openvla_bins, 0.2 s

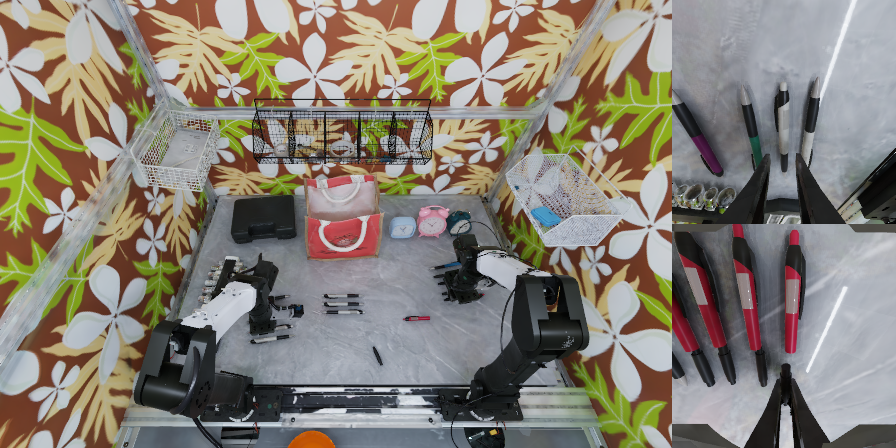R 370 234 929, 0 62 79, 22 77 -60, 9. L -202 301 865, 0 63 78, 15 77 -62, 22. Camera 901, 0 -62 -78

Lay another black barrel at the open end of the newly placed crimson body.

128 129 128 128 128 128 7 128 128 128 128 128 128 64
